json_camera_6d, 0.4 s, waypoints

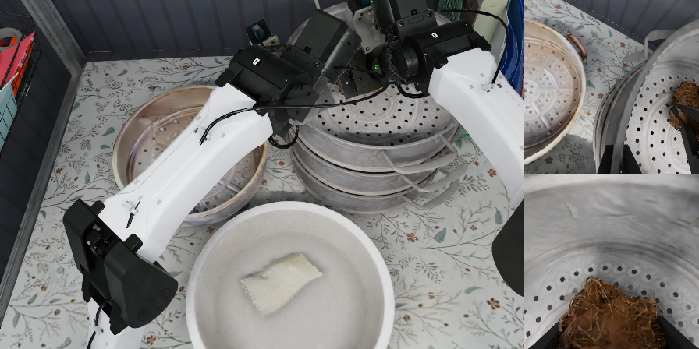R 169 -179 778, -16 -13 98, 93 -36 11, 74. L 45 -116 712, 3 -16 99, 89 -45 -11, 9. Camera 793, -10 -48 -87
{"right": {"position": [0.169, -0.179, 0.778], "rotation": [-0.335, -0.925, -0.177, 0.928, -0.357, 0.109], "gripper": 0.074}, "left": {"position": [0.045, -0.116, 0.712], "rotation": [-0.463, -0.877, -0.131, 0.886, -0.452, -0.105], "gripper": 0.009}}

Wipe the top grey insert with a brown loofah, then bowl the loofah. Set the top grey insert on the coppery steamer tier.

{"right": {"position": [0.181, -0.177, 0.785], "rotation": [-0.346, -0.926, -0.150, 0.926, -0.363, 0.103], "gripper": 0.035}, "left": {"position": [0.044, -0.116, 0.712], "rotation": [-0.464, -0.876, -0.132, 0.885, -0.451, -0.115], "gripper": 0.000}}
